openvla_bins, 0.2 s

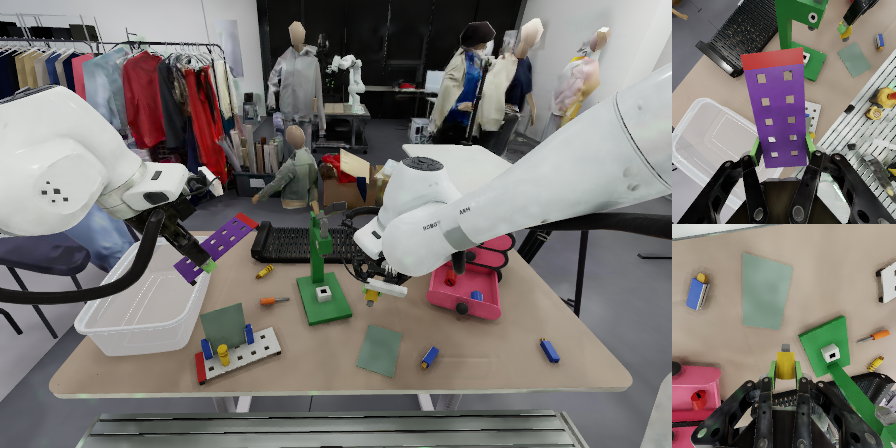R 89 155 725, -17 76 63, -98 -22 0, 30. L -264 70 596, 27 64 72, 72 36 -59, 70. Camera 589, 2 -86 -50

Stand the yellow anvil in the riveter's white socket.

114 127 124 155 120 121 0 128 128 128 128 128 128 93
